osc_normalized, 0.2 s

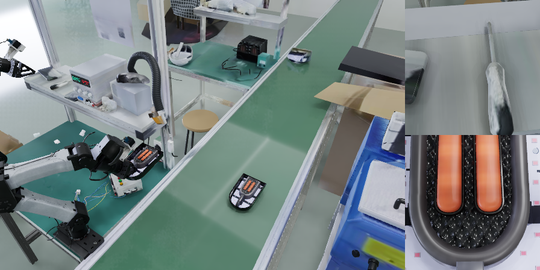R 243 -353 209, 70 -3 -71, -4 -100 1, 29. L 287 253 454, 85 -10 -52, -12 -99 0, 46. Camera -316 -1040 1018, 67 43 -60, 54 -84 1

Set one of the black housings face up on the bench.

[-0.043, 0.175, -0.007, -0.001, 0.003, 0.123, 1.00, 0.000, 0.000, 0.000, 0.000, 0.000, 0.000, -0.01]
